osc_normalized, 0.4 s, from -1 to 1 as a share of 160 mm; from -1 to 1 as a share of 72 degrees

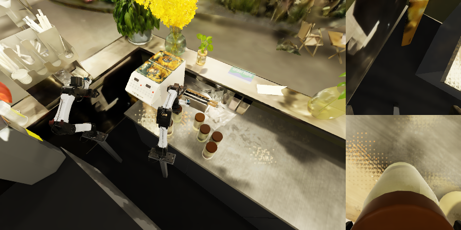R 373 -328 163, 3 -20 -98, -97 -25 2, 94. L 238 349 282, 59 5 -80, 15 -99 5, 94. Camera -357 -505 1226, 52 16 -84, 29 -96 0

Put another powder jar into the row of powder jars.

[-0.010, -0.012, 0.196, -0.001, -0.063, 0.055, -0.31, 0.000, 0.000, 0.000, 0.000, 0.000, 0.000, -1.00]
